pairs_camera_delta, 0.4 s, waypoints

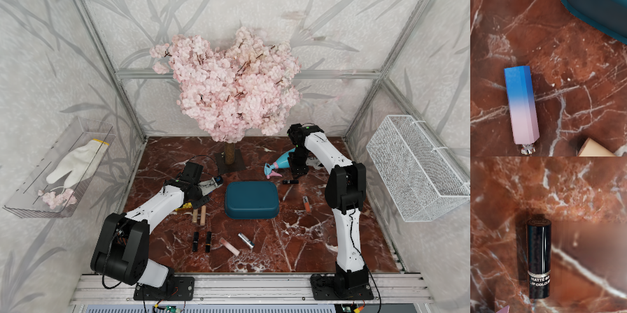R 265 75 966, 0 65 76, 5 76 -65, 42. L -136 162 899, 16 25 96, 49 82 -29, 40. Camera 889, 0 -63 -77

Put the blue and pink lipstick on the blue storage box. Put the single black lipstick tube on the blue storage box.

R: position x=+0 y=+0 z=+0 rotation rx=+0.0 ry=+0.1 rz=-0.1 grip=-1 | L: position x=-35 y=-14 z=+20 rotation rx=-10.0 ry=+6.5 rz=-18.1 grip=-1
